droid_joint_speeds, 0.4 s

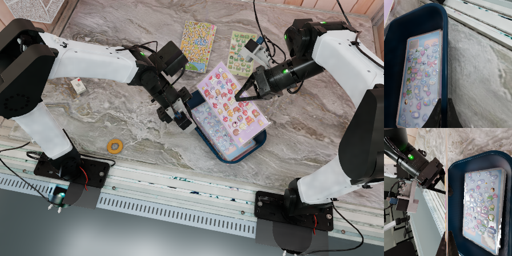R joints 14 90 68 -72 -51 -23, 220 -115 163, -23 74 -63, 47 -48 -74, 1. L joints -42 96 53 -27 41 93, 174 -3 61, -26 -66 -71, -66 65 -37, 8. Camera -145 -60 725, 42 8 -91, 18 -98 0

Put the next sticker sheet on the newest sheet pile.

[-0.19, 0.30, 0.17, 0.17, -0.16, 0.10, 1.00, 0.00, 0.00, 0.00, -0.01, 0.01, 0.00, 1.00]
